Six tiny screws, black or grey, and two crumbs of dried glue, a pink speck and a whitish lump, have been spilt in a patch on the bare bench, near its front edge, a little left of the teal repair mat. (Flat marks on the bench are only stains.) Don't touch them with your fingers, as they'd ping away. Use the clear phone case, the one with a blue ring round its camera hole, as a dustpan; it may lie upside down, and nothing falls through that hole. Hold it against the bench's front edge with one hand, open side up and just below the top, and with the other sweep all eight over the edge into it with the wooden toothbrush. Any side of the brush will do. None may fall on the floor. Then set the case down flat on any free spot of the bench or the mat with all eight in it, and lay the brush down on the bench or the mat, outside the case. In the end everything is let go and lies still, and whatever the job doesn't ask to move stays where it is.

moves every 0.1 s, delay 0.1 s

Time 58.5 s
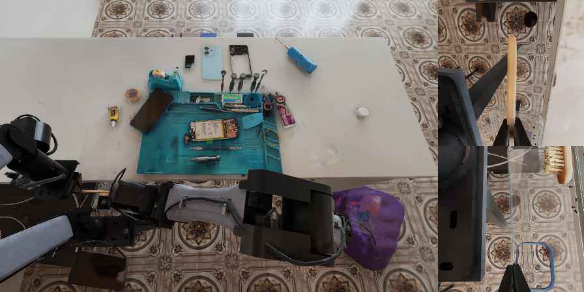C570 R443655255443582498499502600002 L402647265500597478501522597007

R499499503 L499498503
R499499503 L500499502
R499499503
R499499503
R499499503
R499499503
R499499504
R500499504
R499499503
R499499503
R499499503
R499499504
R499499503
R499499503 L500500508504498501495
R499499503 L500501516506496501495
R499499503 L500500531509495501495
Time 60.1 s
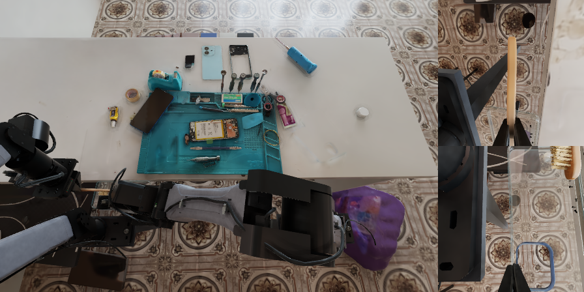C570 R443655255443582498499502600002 L401646266499598479501521598007

R499499504 L501501545512496501495
R499499503 L502503544512496500495
R500499503 L504505547512497499495
R499499504 L504505549513498498495
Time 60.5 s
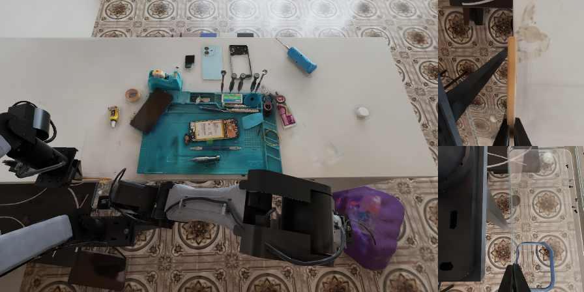C570 R443655255443582498499502600002 L401645276496599487499513599007

R499499504 L505505556514499498495
R499499503 L504505545512499498495
R499499503 L505506545513500498495
R499499503 L504507548515501498495
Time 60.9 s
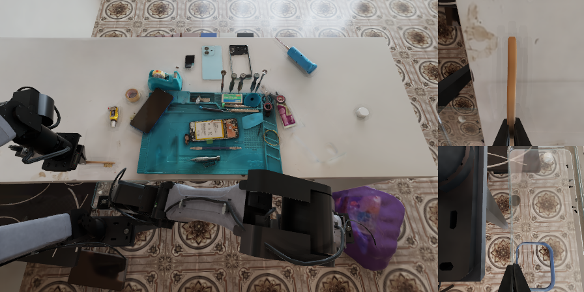C570 R443655255443582498499502600002 L401645288496600496499504600007

R499499503 L504507547515501498495
R499499504 L505511532512501498495
R500499504 L506515514508501498495
R499499503 L507518498505501498495
